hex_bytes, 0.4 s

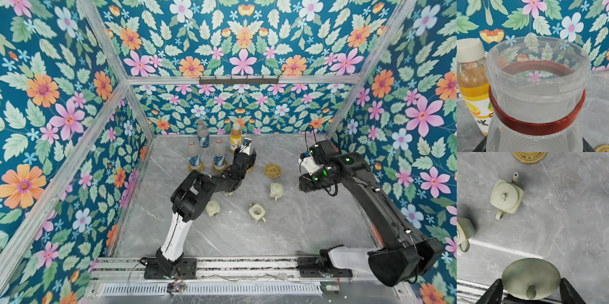R 308 662 359, -6 97 24, 97 0 26, 52. L 93 732 611, 29 16 94, 96 0 -29, 60. Camera 888, -1 78 63, 100 1 0

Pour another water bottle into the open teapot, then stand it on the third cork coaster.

8008008008008008008FF77F80A8147ED7C7813814
